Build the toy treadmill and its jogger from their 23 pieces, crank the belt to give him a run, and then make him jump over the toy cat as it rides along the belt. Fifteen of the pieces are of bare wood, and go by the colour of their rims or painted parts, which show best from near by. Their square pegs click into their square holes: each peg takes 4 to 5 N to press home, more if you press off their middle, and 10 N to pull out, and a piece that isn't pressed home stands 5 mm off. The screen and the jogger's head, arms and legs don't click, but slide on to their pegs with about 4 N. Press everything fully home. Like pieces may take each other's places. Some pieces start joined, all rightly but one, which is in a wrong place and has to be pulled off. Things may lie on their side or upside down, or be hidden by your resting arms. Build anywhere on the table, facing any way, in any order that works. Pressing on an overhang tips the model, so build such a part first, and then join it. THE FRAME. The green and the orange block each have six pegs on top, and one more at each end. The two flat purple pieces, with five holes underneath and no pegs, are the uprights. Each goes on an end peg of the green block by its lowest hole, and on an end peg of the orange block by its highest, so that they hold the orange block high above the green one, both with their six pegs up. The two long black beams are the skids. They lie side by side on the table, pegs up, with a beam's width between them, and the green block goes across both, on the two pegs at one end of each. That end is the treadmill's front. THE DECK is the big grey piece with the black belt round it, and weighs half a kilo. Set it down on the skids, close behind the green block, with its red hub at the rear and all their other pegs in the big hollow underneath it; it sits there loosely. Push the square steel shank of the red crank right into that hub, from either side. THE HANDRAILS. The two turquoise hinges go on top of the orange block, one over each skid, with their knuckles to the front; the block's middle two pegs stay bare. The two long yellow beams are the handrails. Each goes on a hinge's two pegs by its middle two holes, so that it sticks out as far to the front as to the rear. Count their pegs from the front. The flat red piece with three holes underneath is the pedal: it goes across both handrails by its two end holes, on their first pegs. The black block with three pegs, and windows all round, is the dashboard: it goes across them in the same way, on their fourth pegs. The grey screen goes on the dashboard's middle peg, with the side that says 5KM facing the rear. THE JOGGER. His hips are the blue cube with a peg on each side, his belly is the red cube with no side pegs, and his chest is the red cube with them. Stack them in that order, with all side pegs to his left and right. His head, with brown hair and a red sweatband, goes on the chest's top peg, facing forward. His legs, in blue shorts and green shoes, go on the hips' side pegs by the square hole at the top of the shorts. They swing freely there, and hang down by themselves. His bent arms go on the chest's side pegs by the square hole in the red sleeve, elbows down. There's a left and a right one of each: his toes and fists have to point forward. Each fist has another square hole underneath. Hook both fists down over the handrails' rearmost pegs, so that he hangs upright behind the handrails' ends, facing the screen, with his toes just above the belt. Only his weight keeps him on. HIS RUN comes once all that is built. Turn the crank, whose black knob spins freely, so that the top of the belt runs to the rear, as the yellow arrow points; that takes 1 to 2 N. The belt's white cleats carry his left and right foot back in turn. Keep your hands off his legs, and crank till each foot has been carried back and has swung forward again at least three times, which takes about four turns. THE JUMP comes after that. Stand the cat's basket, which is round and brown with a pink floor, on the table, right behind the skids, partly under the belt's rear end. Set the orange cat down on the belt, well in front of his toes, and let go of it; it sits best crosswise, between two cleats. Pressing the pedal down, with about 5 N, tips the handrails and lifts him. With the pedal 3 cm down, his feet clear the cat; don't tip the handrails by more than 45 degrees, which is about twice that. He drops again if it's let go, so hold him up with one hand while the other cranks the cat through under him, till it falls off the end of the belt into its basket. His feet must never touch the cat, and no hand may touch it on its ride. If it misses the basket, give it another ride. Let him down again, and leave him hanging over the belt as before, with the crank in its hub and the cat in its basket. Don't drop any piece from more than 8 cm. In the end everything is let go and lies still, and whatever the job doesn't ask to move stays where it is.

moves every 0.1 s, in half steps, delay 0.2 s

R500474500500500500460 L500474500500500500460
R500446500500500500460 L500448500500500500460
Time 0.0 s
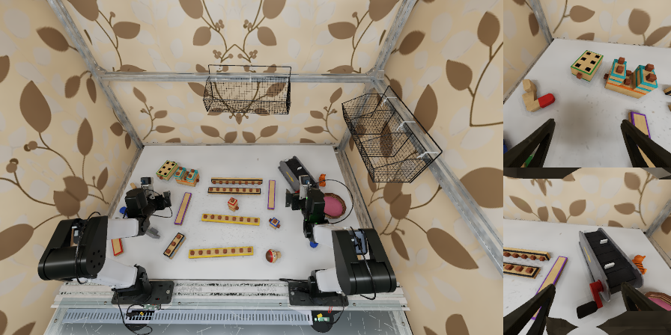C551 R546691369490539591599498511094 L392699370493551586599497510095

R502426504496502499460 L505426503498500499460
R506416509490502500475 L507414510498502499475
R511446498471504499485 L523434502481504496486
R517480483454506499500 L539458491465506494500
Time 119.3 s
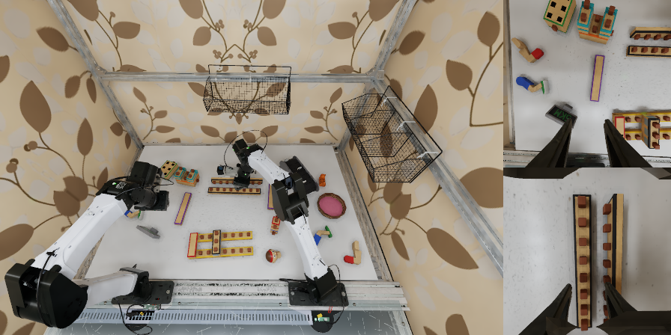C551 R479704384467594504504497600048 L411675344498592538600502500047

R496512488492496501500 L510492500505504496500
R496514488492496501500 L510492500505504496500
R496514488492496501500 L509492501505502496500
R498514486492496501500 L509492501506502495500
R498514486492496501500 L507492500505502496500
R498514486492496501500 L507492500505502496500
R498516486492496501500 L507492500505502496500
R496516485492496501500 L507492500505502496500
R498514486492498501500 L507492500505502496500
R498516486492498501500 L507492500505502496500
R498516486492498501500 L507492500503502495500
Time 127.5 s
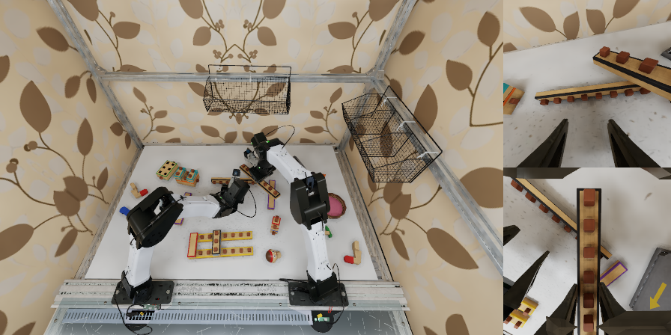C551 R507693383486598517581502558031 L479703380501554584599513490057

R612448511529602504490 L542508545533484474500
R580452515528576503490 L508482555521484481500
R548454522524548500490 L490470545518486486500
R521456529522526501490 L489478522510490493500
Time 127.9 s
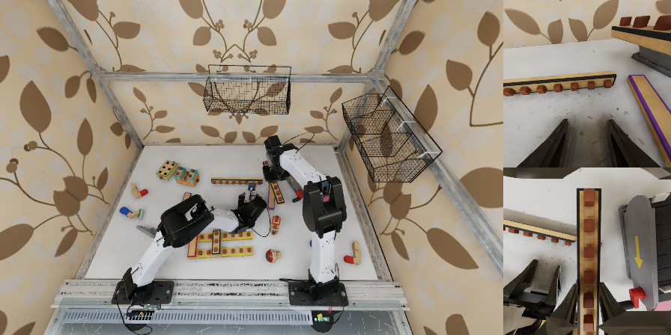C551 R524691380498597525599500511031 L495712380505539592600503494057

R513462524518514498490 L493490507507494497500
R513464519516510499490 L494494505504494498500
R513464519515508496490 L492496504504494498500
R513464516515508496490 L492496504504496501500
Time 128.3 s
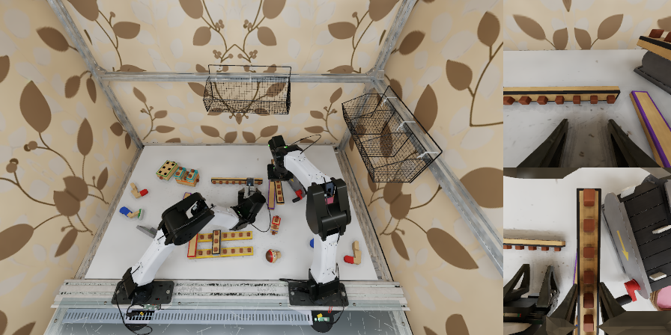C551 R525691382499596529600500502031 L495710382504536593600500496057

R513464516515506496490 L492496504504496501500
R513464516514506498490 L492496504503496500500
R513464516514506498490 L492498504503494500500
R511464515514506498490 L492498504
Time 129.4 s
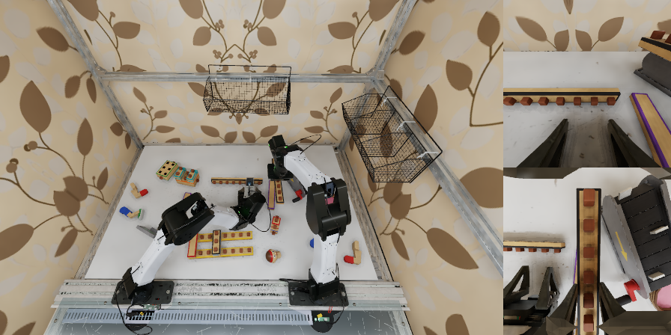C551 R526690382500595530600500501031 L494709383503534594600500497057

R511468513511504498490 L497504500
R509470511511504498490 L497504500
R509470511511504498490
R509470511511504498490
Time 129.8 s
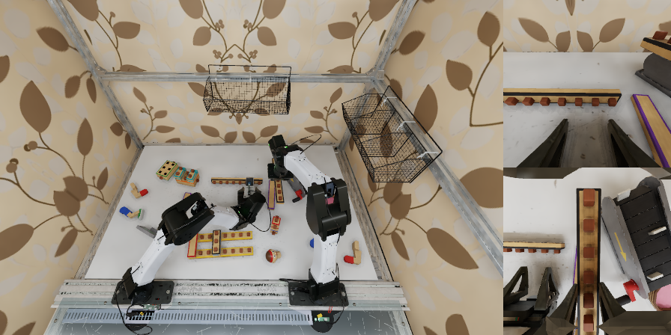C551 R526690383500595530600500501031 L494709383502534594600500498057

R509468511511504498490
R509470511511504498490
R509472511511504498490
R507476510508502499490
R507480510508502499490
R506480509508502499490
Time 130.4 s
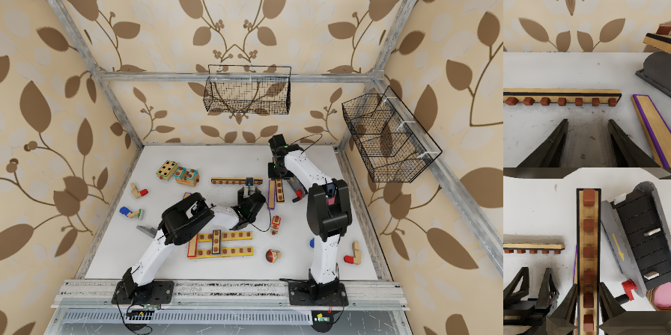C551 R526689383501595532600499500031 L494709383502534594600500498057

R506482509508502499490
R507482507507502497490
R507482507506502499490
R507482507506502499490
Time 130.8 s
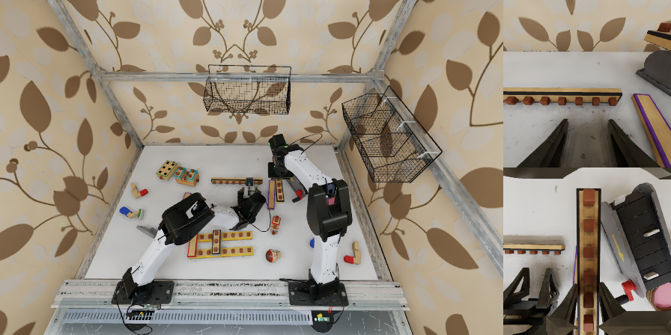C551 R526688383501595532600499500031 L494709383502534594600500498057

R507482507506502499490
R505482506506502499490 L500506517
R505482506506502499490 L498510530
R505482506506502499490 L500510534
R505482506506502499490 L504508532
R505482506506502499490 L511504525
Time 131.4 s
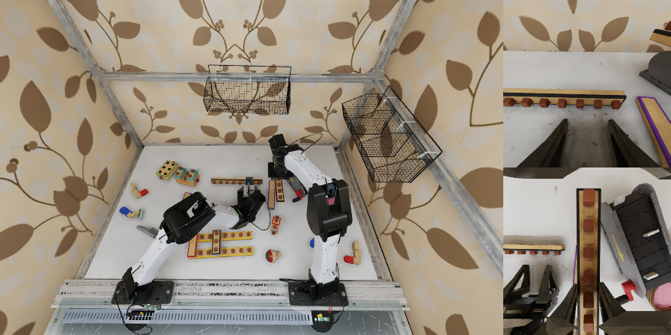C551 R526688383501595532600499500031 L493710386500534594600499500057

R505482506506502499490 L515502520502508501500
R504484505 L514502518500508503500
R501488506 L513504516499506502500
R499492504 L513502519499506502500
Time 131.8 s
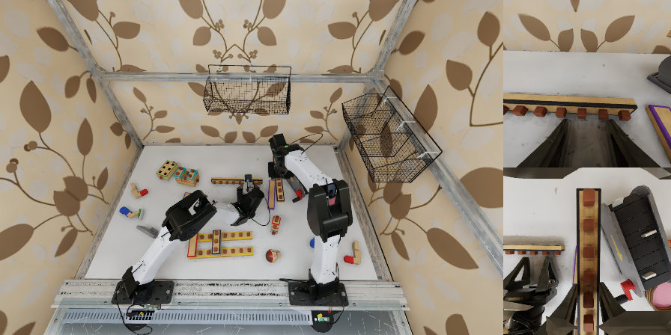C551 R527687383501594533600499500031 L492712390499533594600499501057

R499496504 L513502519499506502500
R499496504 L511504513498506503500
R499496504 L509504504498506503500
R499496504 L510504500498506503500
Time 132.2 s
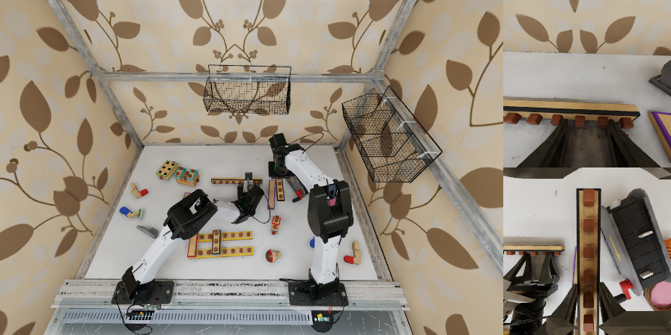C551 R527687383501594534600499500031 L493712393499533594600499501057

R499496504 L511502498498506503500
R499496504 L511502498498506503500
R499498504 L510502500498506503500
L511502498498506503500
L511502498498506503500
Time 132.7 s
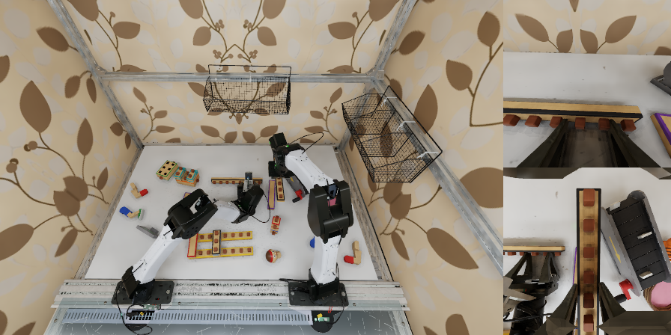C551 R527686384501594535600499500031 L492712393499533594600499501057

L511502498499506502500
L510502500499506502500
L511502498499506502500
L511502498499506502500
L511502498497506500500
L511502498497506500500
L511502498499506502500
L510500500499506502500
L510500500499506502500
L510500500499506502500
L510500500499506502500
L510500500497506500500
L510500500
L507500500
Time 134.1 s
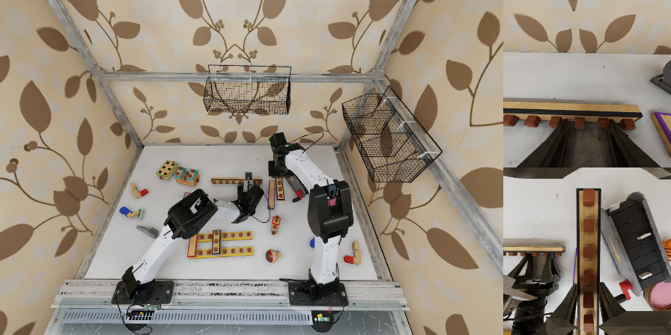C551 R527686384501594535600499500031 L493713393500533594600499500057

L506500499
L504500501
L504498501
L504498501
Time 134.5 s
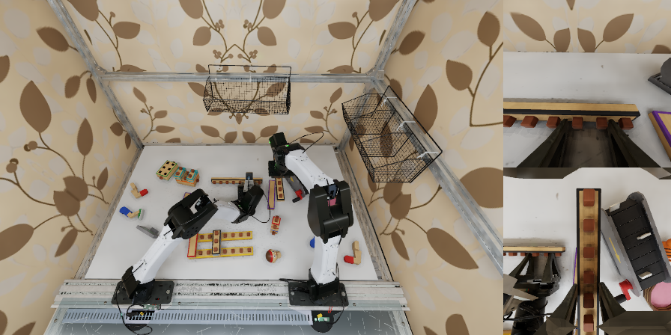C551 R527686384501594535600499500031 L493713393501534594600499499057

L503500500499502502463
L503500500499502502463
L503500500499502502477
L503500500499502502477
L503500500499502502477
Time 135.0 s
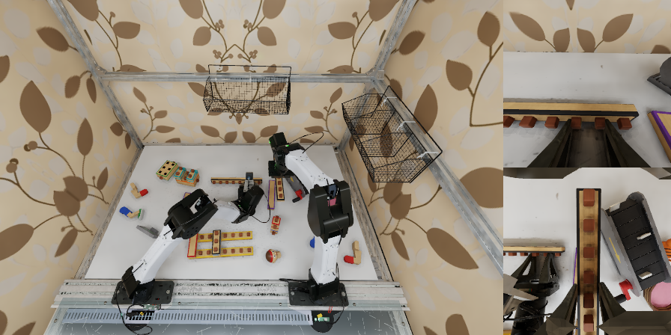C551 R527686384501594535600499500031 L494713393502534594600499499045

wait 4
L503472500
L503446500
L501408498
L501372498
L498356506502500501490
L496358512503500502490
L484396526494504518490
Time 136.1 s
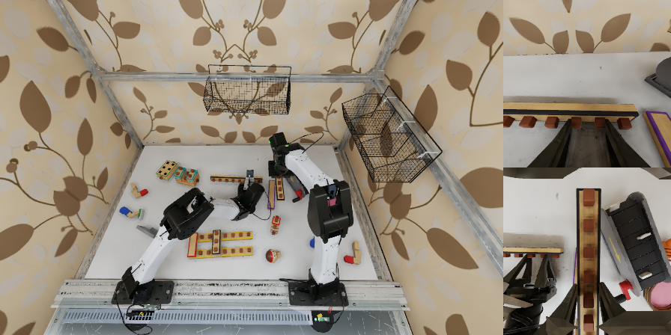C551 R527686384501594535600499500031 L494704393502536593600502497045

L467434536486508534490
L452460540478512548490
L445468539475514553490
L444470534472518554490
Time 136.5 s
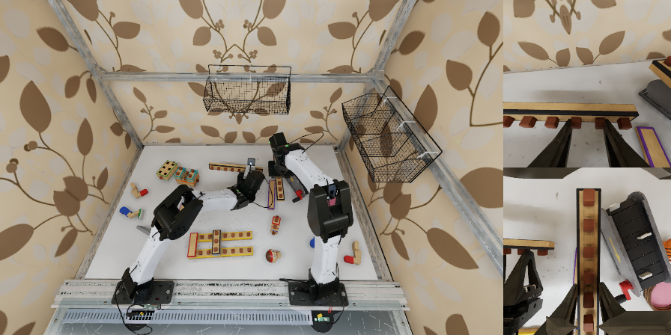C551 R527686384501594535600499500031 L492694398501540592599511494045

L447470529472522554490
L443478521467524553490
L440484516466524552490
L438490508464526551490
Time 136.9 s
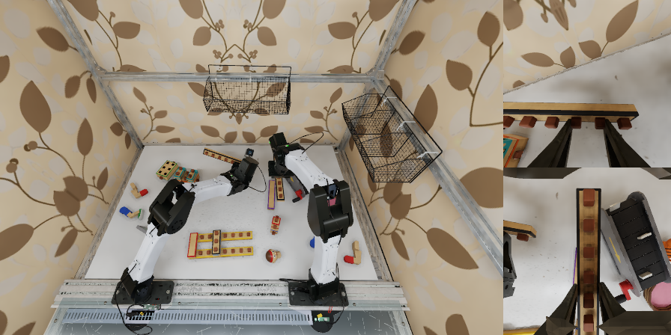C551 R527686384501594535600499500031 L483693406496551586592535484045

L438496500462528549490
L440508487458530549490
L443512479456530547490
L448518470454532544490
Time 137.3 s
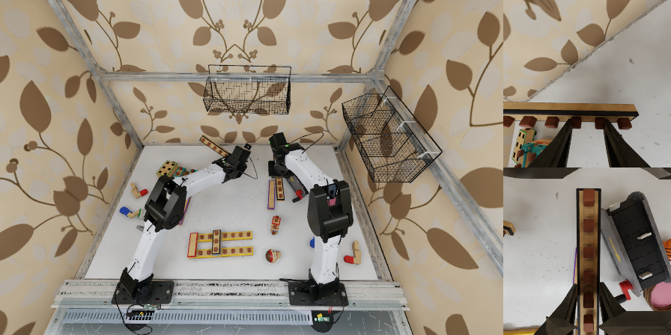C551 R527686384501594535600499500031 L474691409492564577579551466045

L449526461453532542490
L453534449449532540490
L456534441448532539490
L462532433449532537490
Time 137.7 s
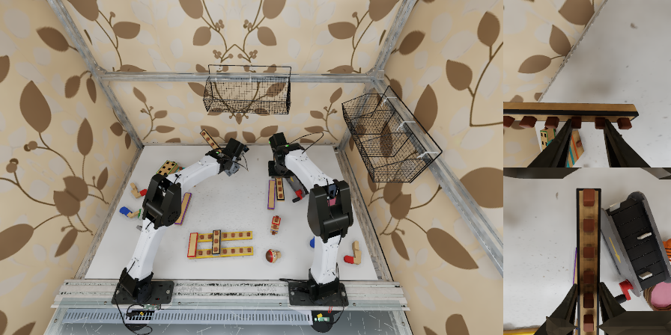C551 R527686384501594535600499500031 L465692407488577562559556442045

L465530426448534534490
L466528417447534533490
L468528414445532532490
L470524408446532531490
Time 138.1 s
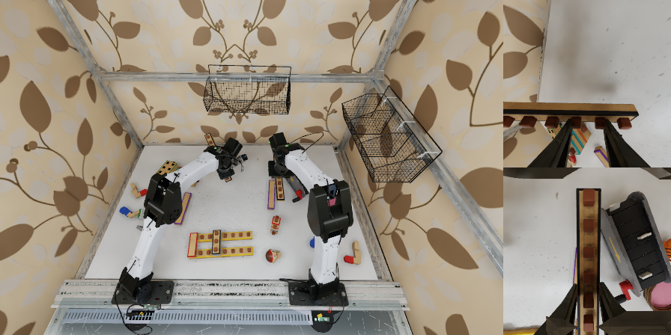C551 R527686384501594535600499500031 L461697398484588545538548421045

L472524401445532529490
L472520394442532530490
L472514394443532528490
L475510394443532528490
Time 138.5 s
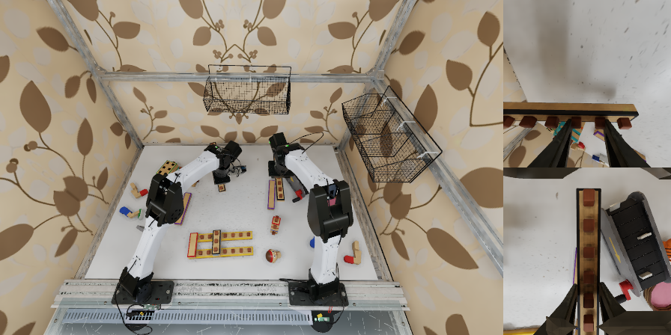C551 R527686384501594535600499500031 L458700389478593528522533408045

L474508388441532527490
L478528413455522522490
L482548436467514516490
L484542457479506512490
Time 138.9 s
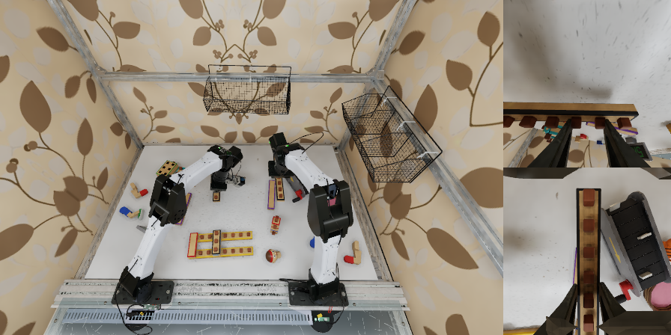C551 R527686384501594535600499500031 L455702376470595508502509400045

L487528466486502510490
L493512478491502506490
L494502481495500504490
L494500481494500505490
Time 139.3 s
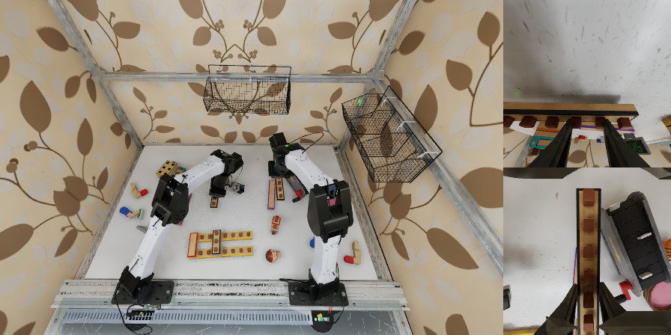C551 R527686384501594535600499500031 L454708373468595503500503400045

L493500478494500505490
L492498480494500505490
L492498480494500505490
L492498480494498505490
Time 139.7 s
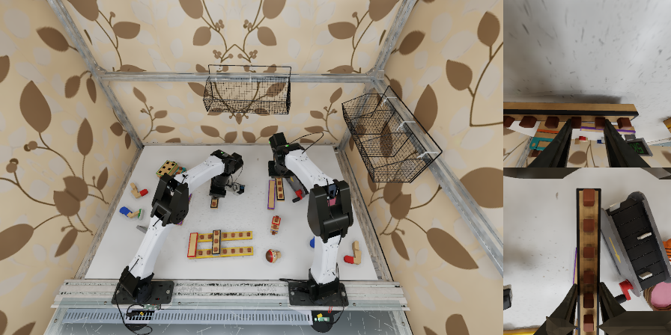C551 R527686384501594535600499500031 L454708373468595503499503400045

L492498480494498505490
L493498478494498505490
L493498478494498505490
L492498480494498505490
L492498480494498505490
L492496480494498505490
L492498480494498505490
L492498480494500505490
L492496480494498505490
L492498480494498505490
L492498480494498505490
L492496480494498505490
L492498480494498505490
L492496480494498505490
L492498480494500505490
L492496480494500505490
L492496480494498505490
L492496480494498505490
L492496480494498505490
L492496480494498505490
L492498480494498505490
L492496480494498505490
L492496480494498505490
L492496480494498505490
L488496472491498509490
L486494465490498510490
L485494460489498512490
L485492462490496510490
L488490469491496509490
L487488476494496508490
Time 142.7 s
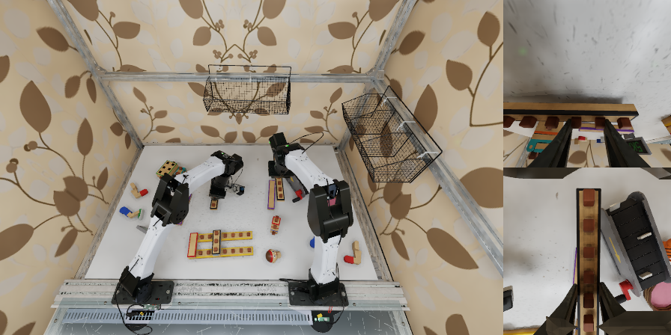C551 R527686384501594535600499500031 L453709371467594501499500400045

L489488477495498507490
L489488477495498507490
L492488484497498505490
L496488492499498502490
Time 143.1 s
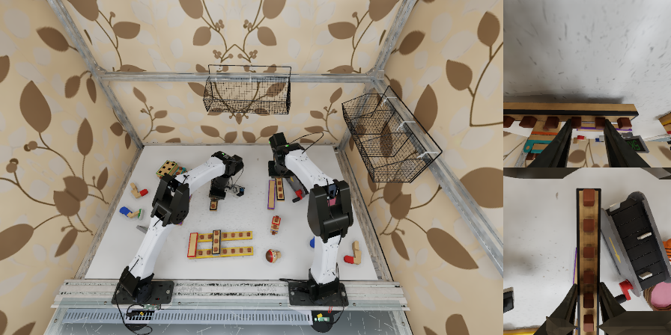C551 R527686384501594535600499500031 L453709370466594500499500400045

L497488498502498501490
L499490502
L500490500
L501488498
L501492496
L499492494
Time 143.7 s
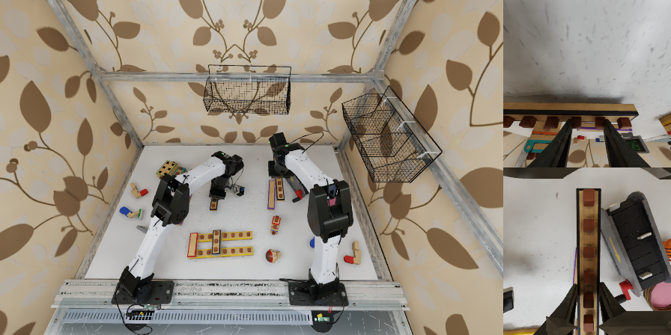C551 R527686384501594535600499500031 L454709371467594501499500400045

L496494495
L496494492
L497494493
L497494493
L497494493
L496494492
L496496492
L496496492
L496496492
L495496494
L495496494
L495496494
L496496492
L494496491
L493496493
L495498494
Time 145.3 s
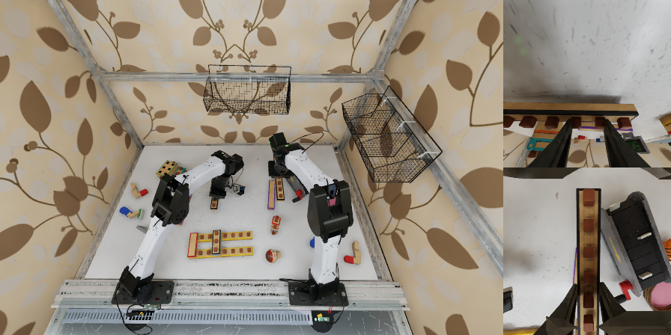C551 R527686384501594535600499500031 L454708371467594501499501400045

L495498494
L496498495
L495498497
L495498497
L495498497
L496498495
L496498495
L495498497
L495498497
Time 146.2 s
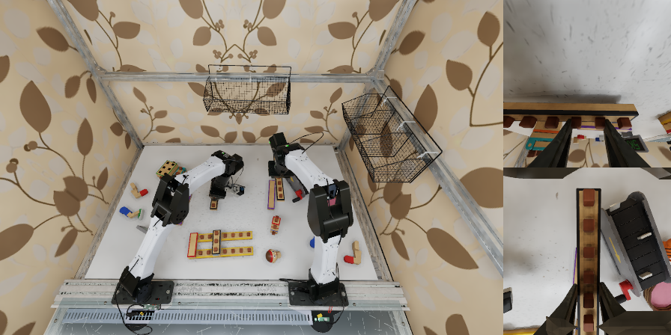C551 R527686384501594535600499500031 L454708371466594501499500400045

L497498498
L498506496500500500490
L498512496
L498518496
L501520496
L502522497
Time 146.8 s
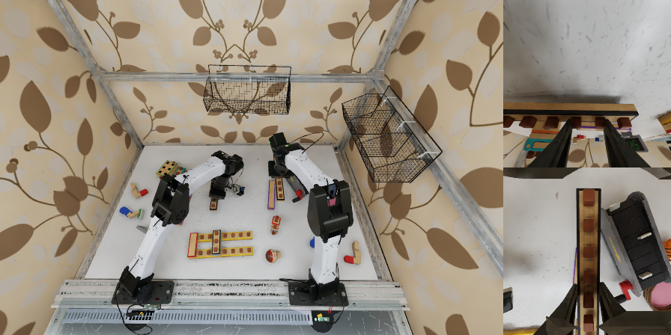C551 R527686384501594535600499500031 L453708370466594500499500400045

L504522498500500497490
L504518498
L504514498
L502512497500500497518
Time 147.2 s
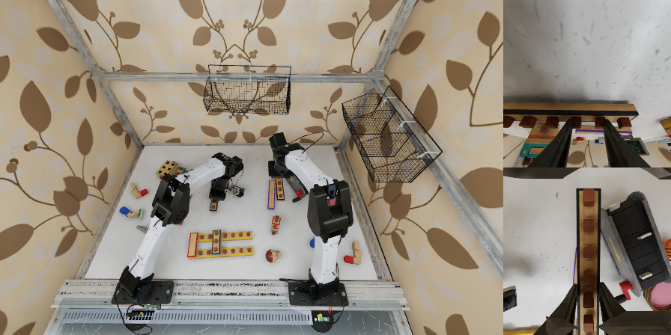C551 R527686384501594535600499500031 L453711370466594500499500400045

L501512496498500499518
L501510496498500499515
L501510496
L501510496
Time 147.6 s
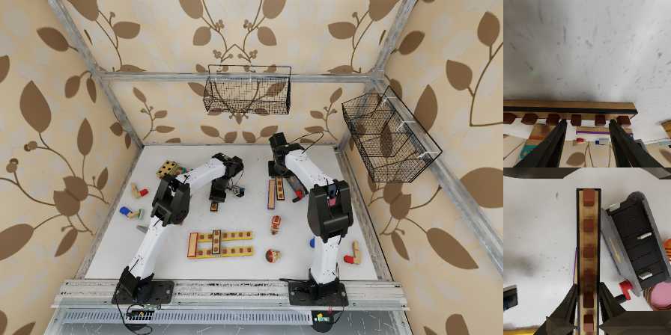C551 R527686384501594535600499500031 L453711371467594501499500400061

L501510496
L501508496
L500510493
L499508494
L499506494
L501504498
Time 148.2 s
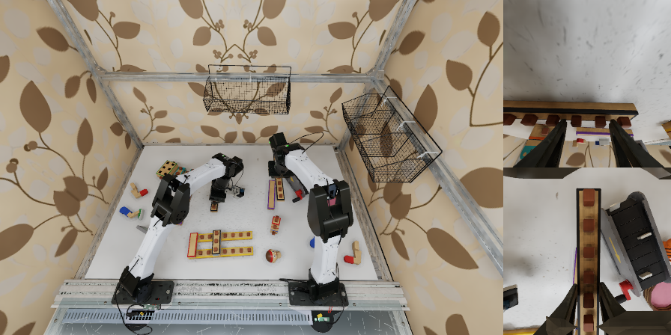C551 R527686384501594535600499500031 L453712370467594500499500400061

L501504498
L500504497
L500504497
L501504498
L501504496
L501502496
L500504497
L500504497
L501502496
L501502496
L501502496
L500504497
L500502497
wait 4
L510476497
L520450497
R479504505 L520432500501498498500
R457510511 L513428499500494497500
R423520519 L457434501497474493500
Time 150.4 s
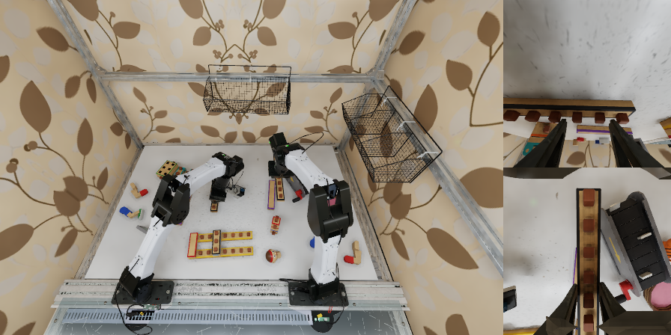C551 R527686384501594535600499499031 L456706372469595503499503400061

R392530517 L410434509496454488500
R373538510 L367426518501436478500
R367542504 L345402527511424471500
R371546494496508499490 L351400534520420468500
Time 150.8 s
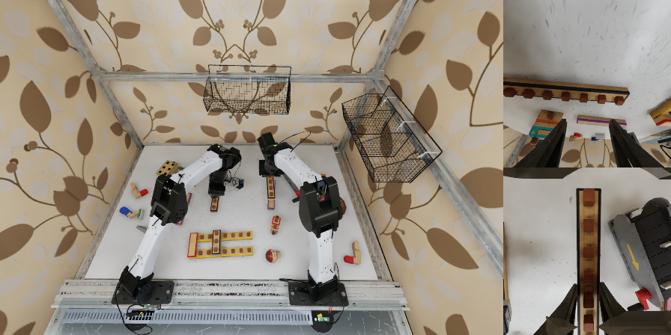C551 R511690388500593536600499502031 L447700374473596496516501401061

R374548487497508498490 L367414543524422466500
R384556476497510498490 L377452559524424466500
R390560471498508496490 L379480573524424466500
R433568474498508496490 L376496588528428468528
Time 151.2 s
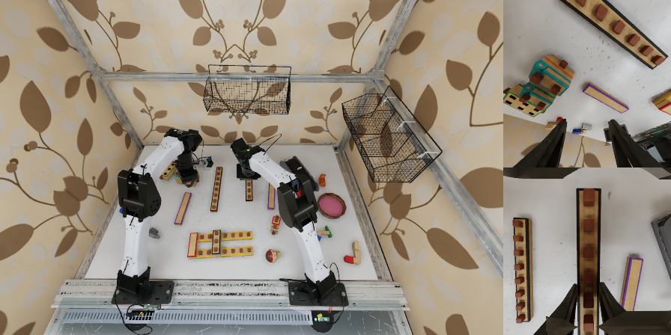C551 R488698388499593536600500503031 L420688381489599496557503418061

R470574484498508496490 L376508601529432469528
R500552493500510497490 L378528599527438473515
R509534501502508497490 L376542591526442474500
R508520503502506497490 L420554568518460481500
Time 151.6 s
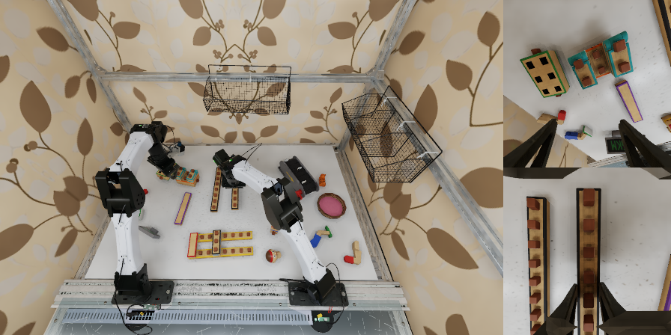C551 R477706384499594534600500503031 L399688391501600505582502442089

R509514501 L459558554516476487500
R511514498 L494536543515490493500
R512516496496504495490 L514520532512498494500
R511516495496502495490 L511508525510500497500
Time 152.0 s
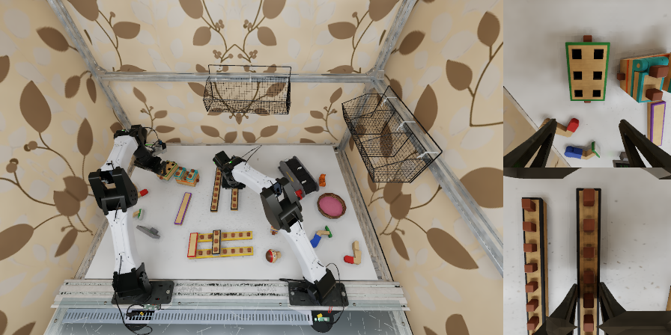C551 R477708385499593536600501501031 L383698399507599511593498463089

R512516494496502495490 L508504520508500496500
R511514495496502495490 L507506515505498496500
R511514495496502495490 L506506512
R511514495496502495490 L505506511
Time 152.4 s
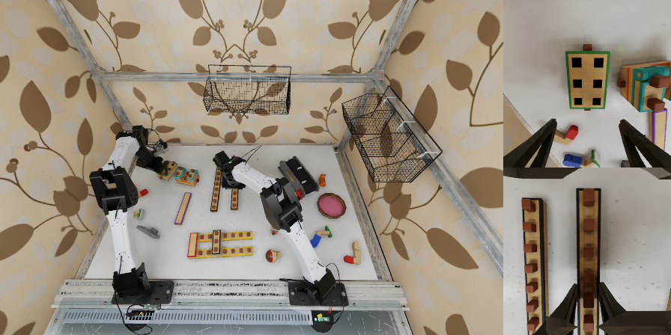C551 R477708385499593536600501501031 L384698401507599514593498463089

R511514495496502495490 L505506511
R511514495496502495490 L505506511
R511512495498502496490 L505506511
R510508497 L505506511
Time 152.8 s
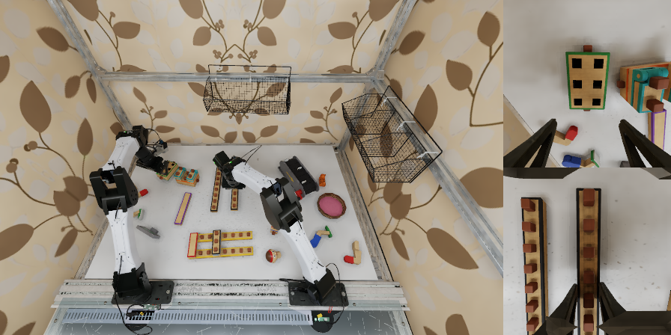C551 R477708385499593536600501501031 L384698401507599514593498463089

R508504499 L503506510
R507504497 L503504507
R507504497 L501502506
R506502499 L502498504
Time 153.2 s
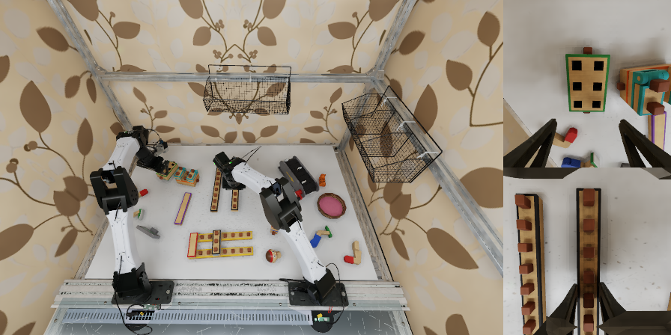C551 R477709385500594535600500500031 L385699401508599515593498464089

hold
hold
hold
hold
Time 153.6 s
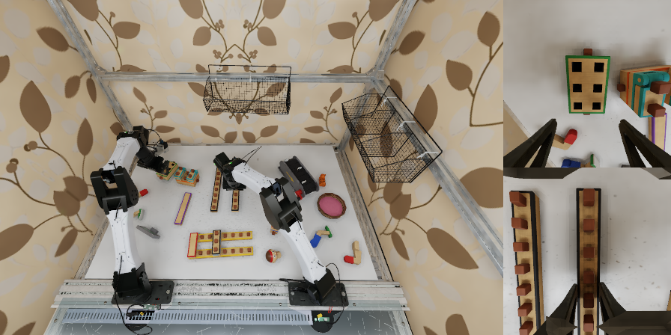C551 R478710384501594535600499500031 L385700402509598515593497464090

R499496502
R497494500
R499494502
R500494500
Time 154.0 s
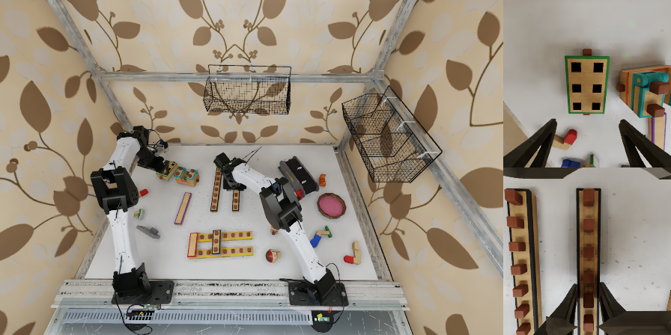C551 R478710384501594535600499500031 L385700402509598515593497464090

R498494499
R500494500
R497492500
R497492500
R498498503
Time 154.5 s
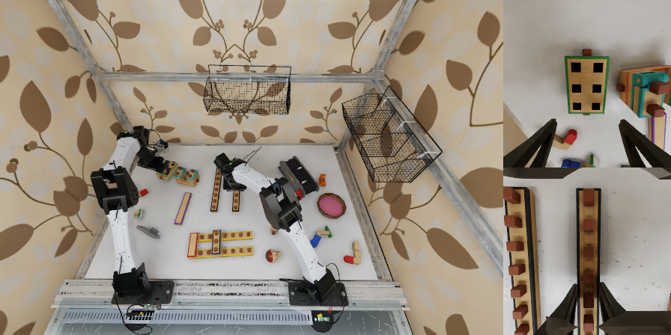C551 R479711384502594534600498500031 L385699402509598515593498464090

R499504504
R499510504
R500514503
R500516503500502500490
R499514504
R498512503
